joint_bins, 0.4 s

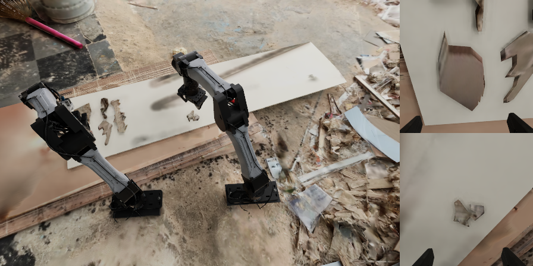R joints 29 133 125 -83 0 69, 392 -13 98, -1 -1 -100, -64 -77 1, 71. L joints 41 115 97 -73 0 26, 286 482 96, -1 0 -100, 26 -97 0, 90. Camera -180 -20 891, 47 -2 -88, -6 -100 -1

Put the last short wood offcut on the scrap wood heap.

128 128 128 128 128 128 193 122 122 131 118 128 123 242
